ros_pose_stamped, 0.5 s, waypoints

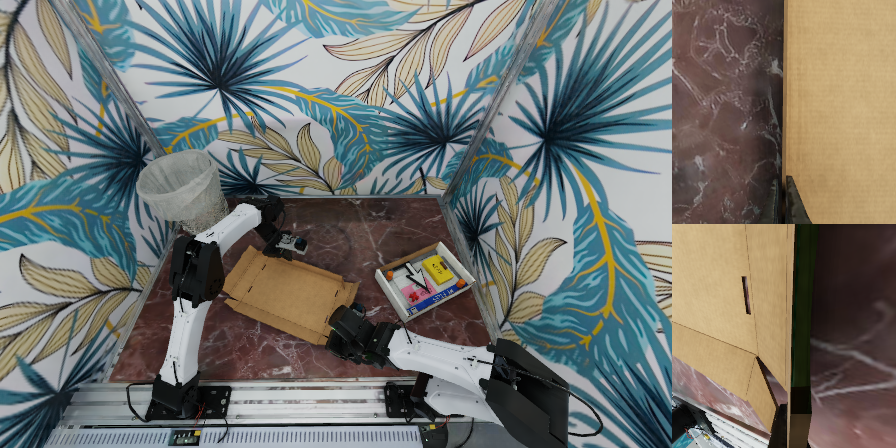R 128 -64 27, 14 49 -86, -31 -80 -50, 0. L 410 88 43, -18 -39 -90, -93 36 3, 3. Camera -38 -64 798, 62 -1 -78, -1 -100 1
right_pose: {position: {x: 0.1281, y: -0.0639, z: 0.0269}, orientation: {x: -0.949, y: 0.173, z: -0.026, w: 0.261}}
right_gripper: {position: 0.0000}
left_pose: {position: {x: 0.4101, y: 0.0881, z: 0.0432}, orientation: {x: 0.556, y: -0.802, z: 0.114, w: 0.189}}
left_gripper: {position: 0.0030}

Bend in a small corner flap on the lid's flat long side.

right_pose: {position: {x: 0.1503, y: -0.0421, z: 0.0609}, orientation: {x: -0.939, y: 0.177, z: -0.044, w: 0.293}}
left_pose: {position: {x: 0.4015, y: 0.0867, z: 0.0432}, orientation: {x: 0.561, y: -0.797, z: 0.102, w: 0.201}}
left_gripper: {position: 0.0000}
